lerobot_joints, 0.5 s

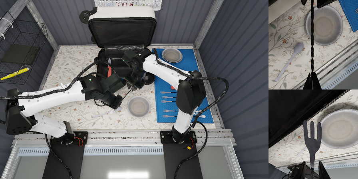R joints 42 101 88 -71 -14 77, 236 -42 144, -7 25 -97, -57 -80 -17, 23. L joints -63 80 67 -57 0 -29, 140 29 155, 16 -30 -94, -57 -81 17, 3. Camera -179 -47 827, 52 -1 -86, -1 -100 1
{"right_j1.pos": 41.9, "right_j2.pos": 101.4, "right_j3.pos": 88.4, "right_j4.pos": -70.5, "right_j5.pos": -13.6, "right_j6.pos": 76.8, "right_grip.pos": 24, "left_j1.pos": -62.8, "left_j2.pos": 79.9, "left_j3.pos": 66.7, "left_j4.pos": -56.9, "left_j5.pos": 0.2, "left_j6.pos": -29.4, "left_grip.pos": 3}

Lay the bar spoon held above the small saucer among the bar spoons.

{"right_j1.pos": 41.9, "right_j2.pos": 101.5, "right_j3.pos": 88.5, "right_j4.pos": -70.7, "right_j5.pos": -13.7, "right_j6.pos": 76.6, "right_grip.pos": 9, "left_j1.pos": -62.8, "left_j2.pos": 79.9, "left_j3.pos": 66.7, "left_j4.pos": -56.9, "left_j5.pos": 0.2, "left_j6.pos": -29.4, "left_grip.pos": 0}
